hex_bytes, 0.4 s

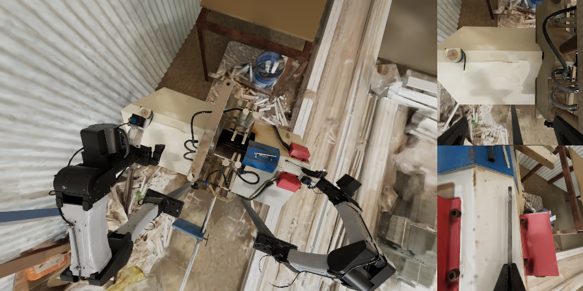R 447 815 -19, -42 66 63, 35 -52 78, 5. L -245 531 79, 16 88 45, 95 0 -32, 95. Camera 834, 0 99 13, 100 0 0

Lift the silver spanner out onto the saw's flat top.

7FE7FA7F57EE804801F92800800800800800800000
